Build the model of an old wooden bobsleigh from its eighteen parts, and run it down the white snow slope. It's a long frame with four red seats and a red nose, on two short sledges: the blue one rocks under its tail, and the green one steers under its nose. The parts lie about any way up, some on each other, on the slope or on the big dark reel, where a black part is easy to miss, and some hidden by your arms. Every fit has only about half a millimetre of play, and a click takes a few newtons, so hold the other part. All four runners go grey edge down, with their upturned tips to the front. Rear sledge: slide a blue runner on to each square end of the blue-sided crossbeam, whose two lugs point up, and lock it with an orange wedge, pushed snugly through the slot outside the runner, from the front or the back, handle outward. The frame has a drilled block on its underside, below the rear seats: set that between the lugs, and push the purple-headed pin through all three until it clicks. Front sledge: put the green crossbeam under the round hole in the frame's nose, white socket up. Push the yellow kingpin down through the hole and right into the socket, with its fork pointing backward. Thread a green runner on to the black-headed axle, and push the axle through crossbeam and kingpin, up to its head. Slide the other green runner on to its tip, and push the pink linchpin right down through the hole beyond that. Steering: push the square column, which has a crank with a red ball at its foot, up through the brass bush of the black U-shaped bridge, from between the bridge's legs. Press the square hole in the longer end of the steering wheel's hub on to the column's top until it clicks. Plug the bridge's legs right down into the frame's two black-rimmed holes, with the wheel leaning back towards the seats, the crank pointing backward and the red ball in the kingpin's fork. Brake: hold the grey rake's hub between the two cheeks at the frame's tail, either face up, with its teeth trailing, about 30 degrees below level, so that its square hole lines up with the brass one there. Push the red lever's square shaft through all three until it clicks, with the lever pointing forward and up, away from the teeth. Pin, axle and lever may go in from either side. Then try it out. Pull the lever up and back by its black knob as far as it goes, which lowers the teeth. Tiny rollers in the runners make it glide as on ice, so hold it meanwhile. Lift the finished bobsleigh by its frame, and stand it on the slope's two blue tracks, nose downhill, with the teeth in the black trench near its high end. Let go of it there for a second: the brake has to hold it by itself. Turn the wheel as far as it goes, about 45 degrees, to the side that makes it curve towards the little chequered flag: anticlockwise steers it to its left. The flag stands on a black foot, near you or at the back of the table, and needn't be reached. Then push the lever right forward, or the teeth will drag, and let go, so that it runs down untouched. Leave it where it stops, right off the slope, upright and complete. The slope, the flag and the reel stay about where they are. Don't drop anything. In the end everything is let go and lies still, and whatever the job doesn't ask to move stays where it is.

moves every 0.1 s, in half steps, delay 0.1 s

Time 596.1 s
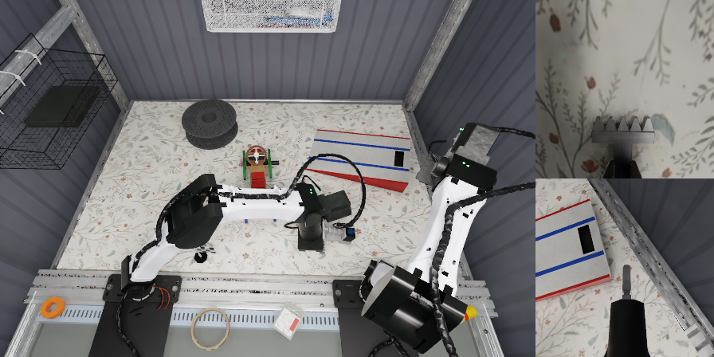C556 R604652354535577554583501445013 L530704329517598497491498400011

R469528519486474509490 L489456513508510504490
R457538526480464511490 L483458513510516506490
R445542527477456515490 L481456515512518505490
R437540525477452515490 L479454517512520505490
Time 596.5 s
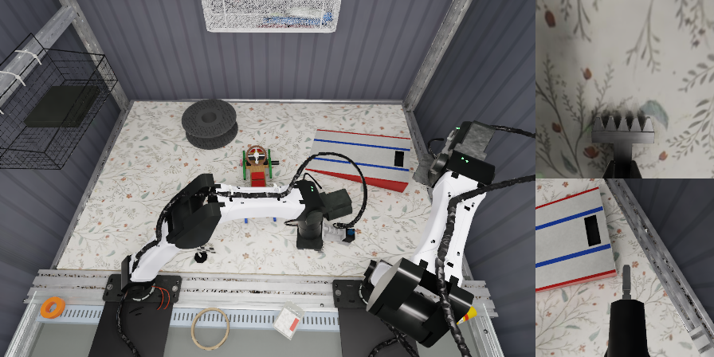C556 R602655356530580553587501450012 L529702329515599497486499401011

R433536521479450517490 L477452519514522505490
R431528521481450517490 L477448521514522505490
R431524519481450519490 L475444523514524505490
R429524517481448521490 L475440523514524503490
